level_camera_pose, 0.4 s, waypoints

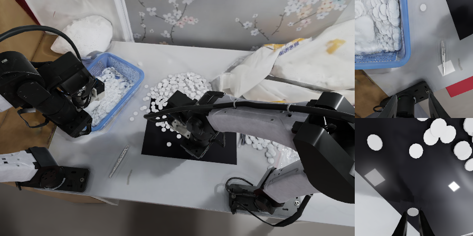R 54 676 231, -1 100 1, 62 0 79, 14. L -264 560 253, 5 100 7, 80 0 -59, 39. Camera 704, -1 90 44, 100 1 0
R514669308499600501562500579014 L434640313505600507580500441039

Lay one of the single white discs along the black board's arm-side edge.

R515672306501600499563500578009 L434640313505600506580500441040
